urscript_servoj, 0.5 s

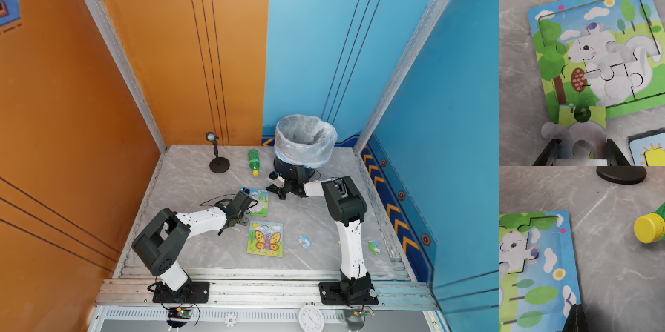R joints 17 131 75 9 -47 -38, 452 -39 17, 23 83 -50, 96 -26 1, 0. L joints -40 94 47 -14 -13 -15, 306 94 44, 51 -14 -85, -35 -93 -6, 39. Camera -122 48 897, 64 1 -77, 1 -100 -1
servoj([0.2935, 2.2886, 1.3119, 0.1599, -0.8249, -0.6715]) # right
rq_move(255) # right
servoj([-0.7066, 1.6400, 0.8282, -0.2359, -0.2296, -0.2646]) # left
rq_move(147) # left

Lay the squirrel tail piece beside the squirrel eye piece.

servoj([0.2961, 2.3033, 1.3052, 0.1303, -0.7963, -0.6699]) # right
servoj([-0.8009, 1.8956, 1.1411, -0.2261, -0.3966, -0.5232]) # left
rq_move(156) # left
